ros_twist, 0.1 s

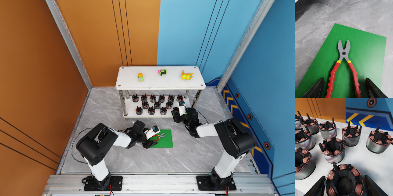R 428 -140 85, 85 33 -41, 36 -93 0, 64. L 255 25 16, 26 -71 -65, -94 -35 0, 69. Camera -133 65 874, 66 0 -76, 0 -100 0

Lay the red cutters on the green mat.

right_twist: {linear: {x: -0.011, y: -0.005, z: 0.014}, angular: {x: -0.01, y: 0.01, z: -0.03}}
right_gripper: {position: 0.065}
left_twist: {linear: {x: 0.000, y: 0.000, z: 0.000}, angular: {x: 0.00, y: 0.00, z: 0.00}}
left_gripper: {position: 0.070}
